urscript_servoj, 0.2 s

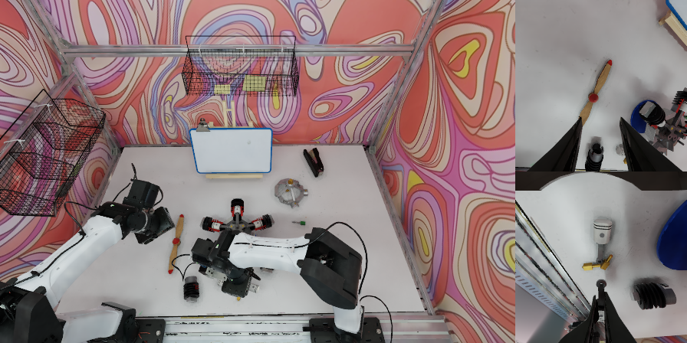R joints 68 108 76 -65 1 -5, 119 -17 64, -3 -12 -99, 96 -27 1, 7. L joints -15 72 52 -47 0 -45, 271 233 125, 36 -10 -93, 45 -85 27, 48. Camera -124 -58 881, 64 0 -77, -1 -100 0
servoj([1.1905, 1.8838, 1.3267, -1.1384, 0.0168, -0.0951]) # right
rq_move(234) # right
servoj([-0.2596, 1.2609, 0.9023, -0.8290, 0.0084, -0.7861]) # left
rq_move(116) # left

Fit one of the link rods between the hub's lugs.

servoj([1.0673, 1.8924, 1.5190, -1.2926, 0.0023, 0.0049]) # right
rq_move(255) # right
